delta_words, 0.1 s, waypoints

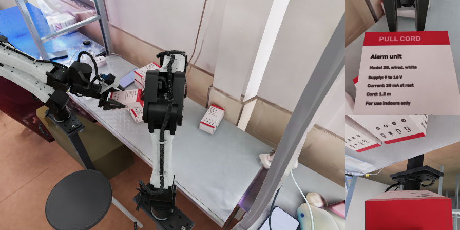R -112 585 653, -72 68 15, -6 16 -99, 18. L -199 609 663, 91 41 3, -5 19 -98, 65. Camera 750, 0 73 69, 100 0 0

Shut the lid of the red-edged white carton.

R left 5 away 2 tipaway 1 ccw 1 tipleft 1 open 1 L right 1 up 1 tipaway 0 close 3
